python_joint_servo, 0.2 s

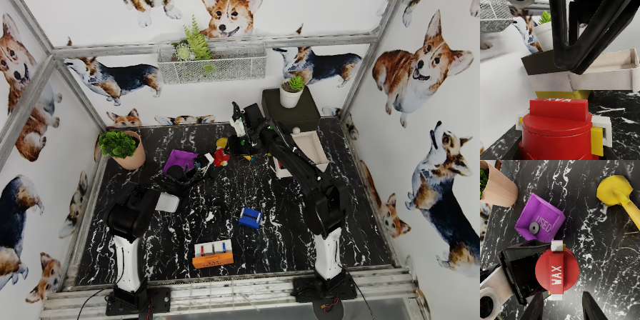R joints 26 115 114 -54 -19 19, 431 -23 219, 33 54 -78, 32 -84 -45, 37. L joints -22 121 53 74 34 13, 442 23 154, 55 -83 8, -79 -55 -28, 56. Camera -110 -26 954, 56 -3 -83, -6 -100 -1
right.servo_j([0.445, 2.001, 1.997, -0.946, -0.333, 0.339])
right.gripper.move(0.037)
left.servo_j([-0.393, 2.116, 0.923, 1.292, 0.589, 0.230])
left.gripper.move(0.056)

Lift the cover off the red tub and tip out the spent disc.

right.servo_j([0.446, 2.001, 2.007, -0.962, -0.335, 0.332])
right.gripper.move(0.036)
left.gripper.move(0.043)
